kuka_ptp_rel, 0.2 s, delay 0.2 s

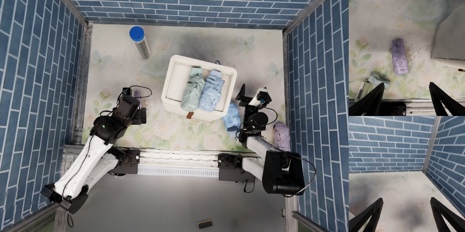R joints -1 84 11 69 8 -2, 360 -334 147, 98 -15 -9, -15 -99 5, 92. L joints -29 64 57 -63 -9 -30, 220 214 170, 38 -3 -93, 4 -100 5, 86. Camera 124 24 926, 11 1 -99, 5 -100 -1

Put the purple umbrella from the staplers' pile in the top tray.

L: PTP_REL {A1 0.86, A2 0.04, A3 -2.02, A4 1.21, A5 -0.03, A6 0.28}
L: GRIP(89.1)
